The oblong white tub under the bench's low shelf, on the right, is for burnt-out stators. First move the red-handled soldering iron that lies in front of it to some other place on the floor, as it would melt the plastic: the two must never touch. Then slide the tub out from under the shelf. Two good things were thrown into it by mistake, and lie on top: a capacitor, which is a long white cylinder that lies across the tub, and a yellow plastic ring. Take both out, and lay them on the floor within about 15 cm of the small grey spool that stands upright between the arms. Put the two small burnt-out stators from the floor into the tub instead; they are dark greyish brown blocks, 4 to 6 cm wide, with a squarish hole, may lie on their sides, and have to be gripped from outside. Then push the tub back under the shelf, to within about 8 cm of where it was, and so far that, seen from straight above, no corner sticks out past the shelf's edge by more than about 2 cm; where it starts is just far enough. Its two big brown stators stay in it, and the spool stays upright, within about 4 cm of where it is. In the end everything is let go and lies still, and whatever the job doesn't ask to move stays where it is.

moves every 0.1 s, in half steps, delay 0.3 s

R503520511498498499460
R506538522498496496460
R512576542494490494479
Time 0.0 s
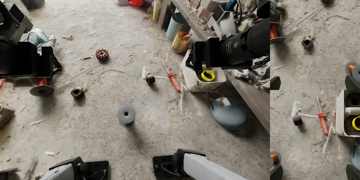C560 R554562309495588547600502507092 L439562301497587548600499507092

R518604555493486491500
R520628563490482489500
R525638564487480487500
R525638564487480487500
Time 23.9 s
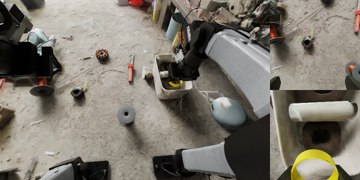C560 R547601319498598518600500508058 L439562301497587548600499507092

R428550399502512501490
R457598432502516501490
R486632466498516499490
R500636477497512498490
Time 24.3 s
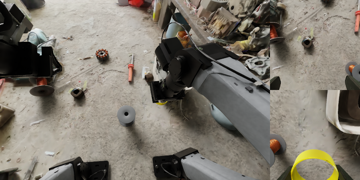C560 R528601297497598517599501513058 L439562301497587548600499507092

R505610487499506497490
R506590485496502495490
R503564488
R501550491
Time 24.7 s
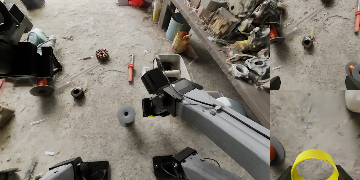C560 R524622292497598519600502506058 L439562301497587548600499507092

R501530491
R501514494
R500504496
hold
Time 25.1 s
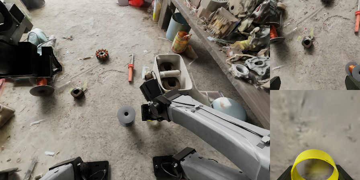C560 R524633291498598517600501505058 L439562301497587548600499507092

R500502496
R500502496
hold
hold
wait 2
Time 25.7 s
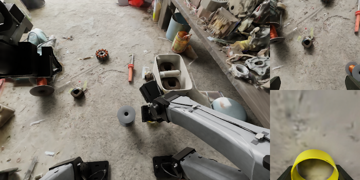C560 R525634290499599517600500506058 L439562301497587548600499507092

R499498502500500500516
R500500500500500500516
R500476500500500500513
R500452500
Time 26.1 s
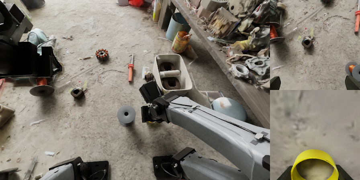C560 R525635290499599517600500506059 L439562301497587548600499507092

R497402505
R490360517507500504500
R489334533512500507500
R494328538510500506500
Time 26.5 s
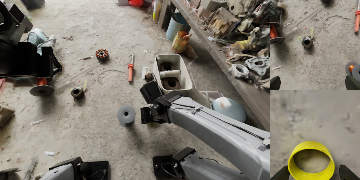C560 R527630286502599512600498506073 L439562301497587548600499507092

R512374558507470504500
R526420578506440501500
R541466587498414496500
R544484589494396494500
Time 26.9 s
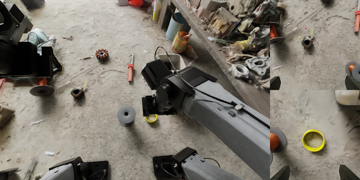C560 R526606290500599516600499506073 L439562301497587548600499507092

R546486595495386497500
R544486598496382500500
R543486600497380501500
R543486600497380501500
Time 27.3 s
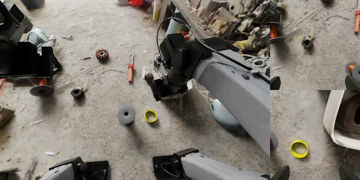C560 R534600305498599515593497538073 L439562301497587548600499507092

R543486600499382502500
R545488601499382502500
R545490597501390503500
R543494591500396504500
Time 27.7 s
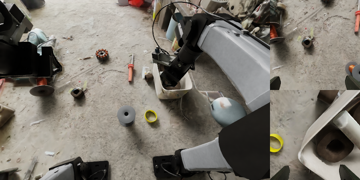C560 R543599321494600508561498579073 L439562301497587548600499507092

R533496569501416505500
R523500551501436505500
R511500525501458505500
R505500515500476507500
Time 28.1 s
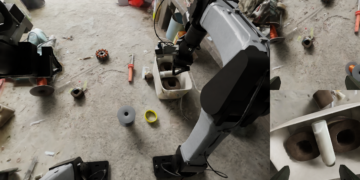C560 R550597336493600501515500599073 L439562301497587548600499507092

R504502505499488506500
R504504505499494506500
R505506503498496508500
R503506502498498508500
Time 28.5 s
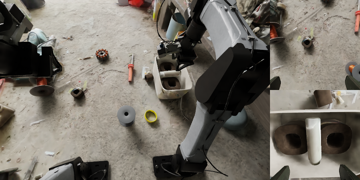C560 R552597341493600501494499600073 L439562301497587548600499507092

R503504502499498506500
hold
hold
hold
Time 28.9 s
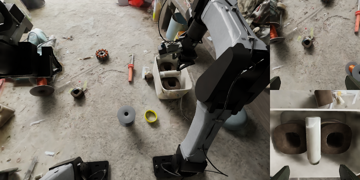C560 R553597341491600500492499600073 L439562301497587548600499507092

hold
hold
hold
R495520497498502503488
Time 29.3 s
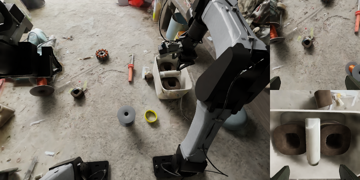C560 R553597341490599500491499600073 L439562301497587548600499507092

R490540497499500506488
R486564489497500510493
R483566485497500512500
R484552484499500509500
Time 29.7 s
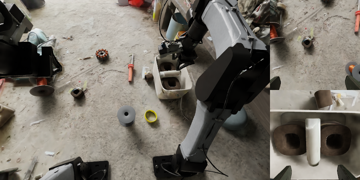C560 R552599341489599499491500600064 L439562301497587548600499507092

R484534488
R487522490
R486514492506500501500
R489500491507500500500
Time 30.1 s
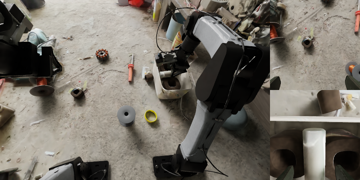C560 R551613340484599495491504600061 L439562301497587548600499507092

R491498492
R492498490
R492498490
R492498490
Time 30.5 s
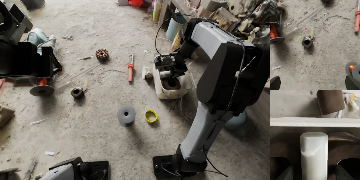C560 R550616340483599497491501600060 L439562301497587548600499507092

R492498490
R493498491
R494498494
R495498497
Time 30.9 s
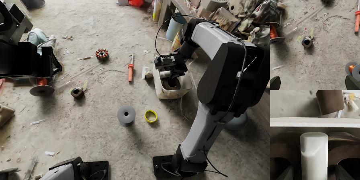C560 R550616340484599498491500600060 L439562301497587548600499507092

R494496499
R496496500
R497498501
hold
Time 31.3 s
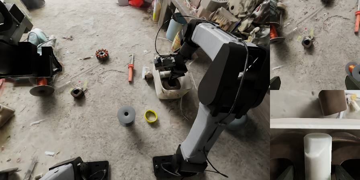C560 R550616339483599498492501600060 L439562301497587548600499507092

hold
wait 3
R499498502500500500460
R501498503500500500460
R502498501500500500461
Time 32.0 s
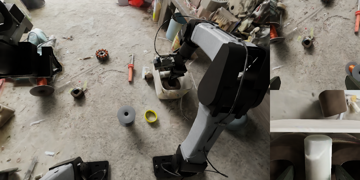C560 R549616339484599498492501600060 L439562301497587548600499507092

R504498498498500499470
R503498499498500499470
R503498499500500500470
R503498502
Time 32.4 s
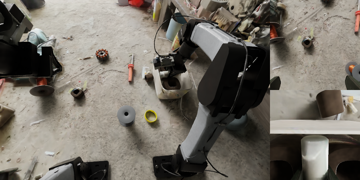C560 R549616340483599499491499600032 L439562301497587548600499507092

hold
hold
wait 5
R501474503
R500448504
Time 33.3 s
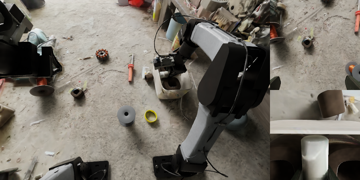C560 R549616339483599499491500600032 L439562301497587548600499507092

R499418506504500500490
R496402507507500500490
R462424486506514501490
R429448467507526504490
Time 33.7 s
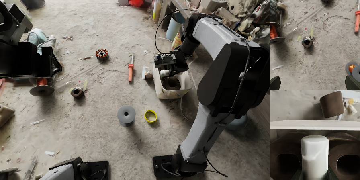C560 R549610338483599497491501600032 L439562301497587548600499507092

R389476436502538508490
R366484420501548510490
R361494413500558512490
R362500411497562512490
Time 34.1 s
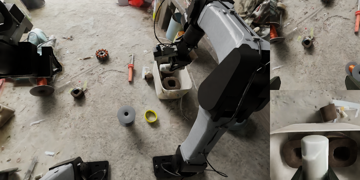C560 R543598335483599500497499600032 L439562301497587548600499507092

R368518412495566513490
R375532414493570512490
R419582440491556507490
R462626466492542502490
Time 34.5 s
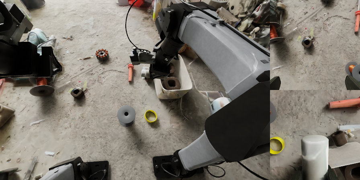C560 R519596321480598508516496599032 L439562301497587548600499507092

R498648485490528497490
R508646486491518495490
R504622489491510495490
R506606485490506494490
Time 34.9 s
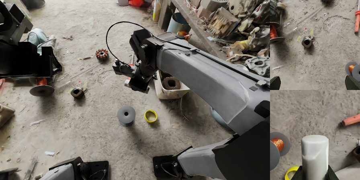C560 R504608314476596513537497593032 L439562301497587548600499507092

R508588484490502494490
R510578480491502492490
R510558480492502493490
R508540484494502494490
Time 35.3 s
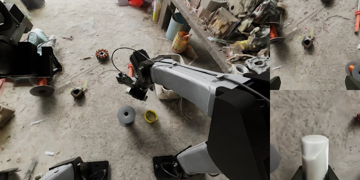C560 R505625314477597512542498591032 L439562301497587548600499507092

R504526489
R503524490
R503524490
R503524490
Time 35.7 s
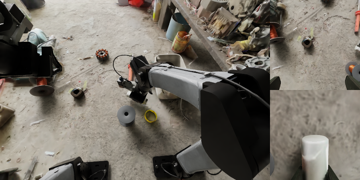C560 R505630313479597510542500591032 L439562301497587548600499507092

R504520489
R502512492
R501506498
hold
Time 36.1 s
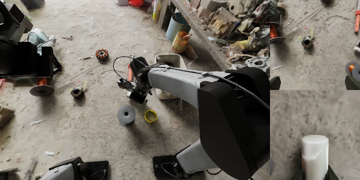C560 R506632312480597510543500591032 L439562301497587548600499507092

hold
hold
hold
R500500500500500500522 L500500500500500500490
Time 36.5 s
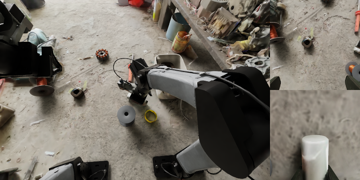C560 R506633311481598509543500590032 L439562301497587548600499507092

R500498500500500500522 L500500500500500500490
R500476500500500500518 L493520503502506501495
R501454498 L486540508503514499500
R498406503 L475582511505528499500
R490356517509500505500 L471606513510540499500
R498324522518506509500 L472628511510552499500
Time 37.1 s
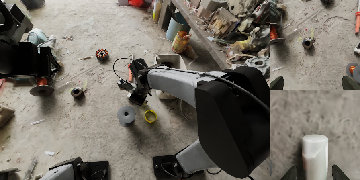C560 R506633310481598507543501590052 L438563302497587549600500507083

R513322513519510507500 L476634513513560498500
R560364482515534502500 L476638516513566498500
R596404464514558497500 L477642519514568497500
R631434445511574493500 L482638519512566496500
